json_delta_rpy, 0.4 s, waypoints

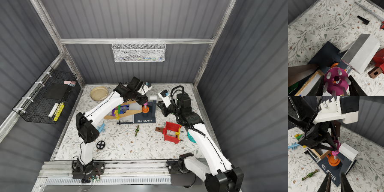R 306 -149 287, 65 63 -42, 70 -72 0, 16. L 385 -61 232, 38 -47 -79, -77 -64 1, 38. Camera -119 -55 894, 63 0 -78, -1 -100 -1

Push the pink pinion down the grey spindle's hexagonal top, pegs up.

{"right": {"position": {"x": 0.2, "y": -0.1, "z": 0.3}}, "left": {"position": {"x": -0.8, "y": -0.9, "z": -3.0}, "rotation": {"roll": -0.7, "pitch": 0.1, "yaw": -0.7}, "grip": 0.00}}
